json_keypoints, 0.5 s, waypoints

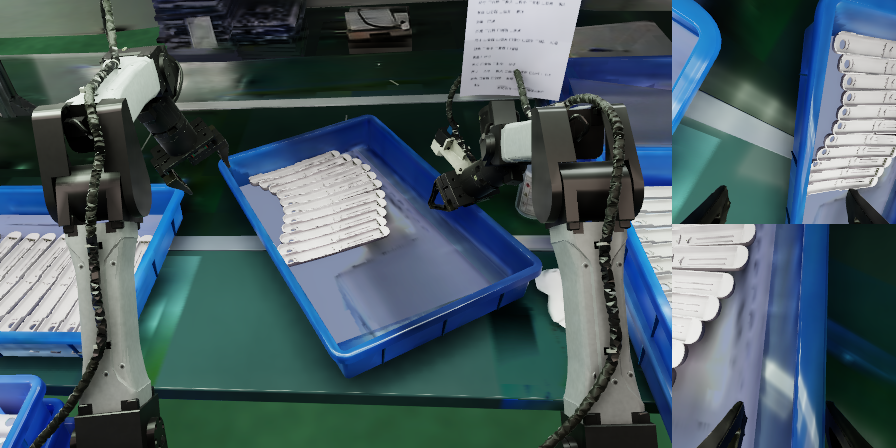R 560 -143 50, 43 46 -78, 57 -81 -16, 55. L 509 283 150, 27 -20 -94, 53 -78 32, 78. Camera -247 -25 701, 75 8 -66, 6 -100 -6
{"right": {"points": [508.4, -198.3, 143.6, 539.0, -113.1, 56.4, 581.9, -173.7, 44.6]}, "left": {"points": [476.8, 307.3, 262.7, 535.1, 244.6, 165.2, 482.8, 321.7, 133.9]}}

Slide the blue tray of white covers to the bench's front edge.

{"right": {"points": [488.6, -216.4, 174.8, 520.7, -133.4, 85.7, 562.9, -195.8, 75.2]}, "left": {"points": [533.3, 286.2, 215.4, 613.8, 238.1, 125.5, 565.0, 318.5, 93.6]}}
